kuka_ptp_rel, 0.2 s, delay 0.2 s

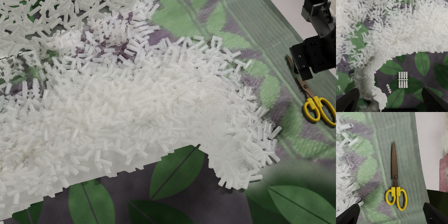R joints -25 117 102 -61 -3 -25, 416 -407 118, 25 -4 -97, 1 -100 5, 92. L joints 12 77 98 -85 6 11, 273 270 305, 44 -1 -90, -1 -100 0, 92. Camera 54 10 807, 44 -13 -89, -28 -96 0

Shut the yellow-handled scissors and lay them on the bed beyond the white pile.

R: PTP_REL {A1 -0.03, A2 -0.03, A3 -0.07, A4 0.09, A5 -0.01, A6 -0.03}
